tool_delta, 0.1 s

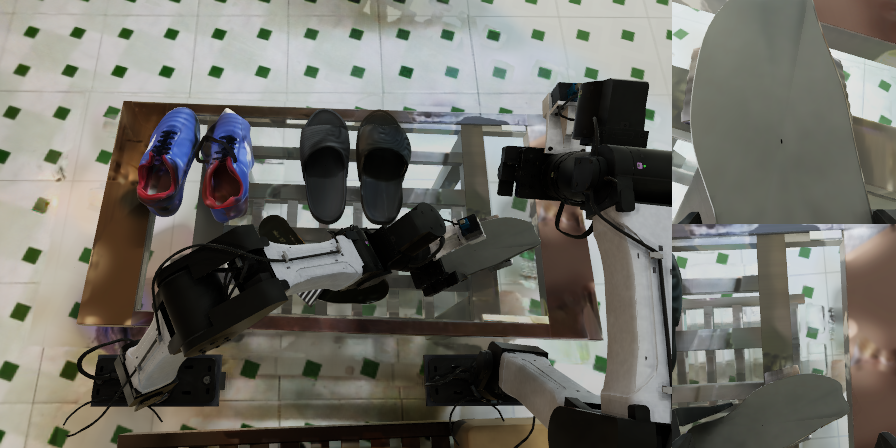R 297 624 290, 3 90 43, 100 0 -8, 89. L 220 815 215, 77 63 12, 24 -11 -96, 80. Camera 850, 1 95 32, 100 -1 0

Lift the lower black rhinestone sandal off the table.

R500500500500500500501 L555467459490517460460
